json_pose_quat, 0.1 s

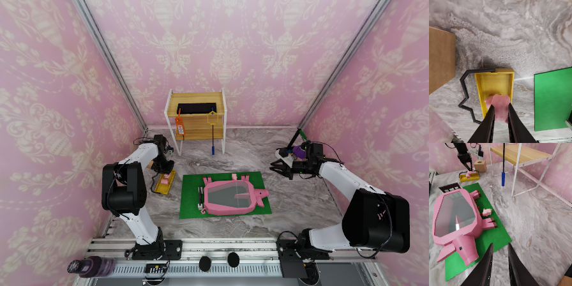R 325 -226 154, 35 77 -54, 90 -43 -2, 25. L 342 325 63, 3 -1 -100, -18 -98 0, 20. Camera -51 64 797, 63 0 -77, 0 -100 0
{"right": {"position": [0.325, -0.226, 0.154], "rotation": [0.264, -0.743, -0.466, -0.402], "gripper": 0.025}, "left": {"position": [0.342, 0.325, 0.063], "rotation": [0.003, 0.996, -0.091, 0.017], "gripper": 0.020}}

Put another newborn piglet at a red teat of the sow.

{"right": {"position": [0.325, -0.225, 0.154]}, "left": {"position": [0.304, 0.290, 0.098], "rotation": [0.004, 0.996, -0.088, 0.014], "gripper": 0.018}}
